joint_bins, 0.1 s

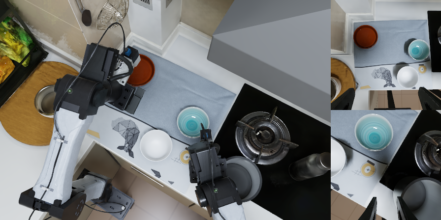R joints 49 78 63 -49 14 11, 245 -18 162, 46 15 -87, 53 -84 13, 31. L joints 12 76 99 -85 7 10, 271 268 315, 48 -2 -88, -1 -100 2, 92. Camera 42 7 1055, 29 17 -94, 51 -86 0

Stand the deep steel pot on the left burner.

125 116 113 135 129 128 87 128 128 128 128 128 128 255
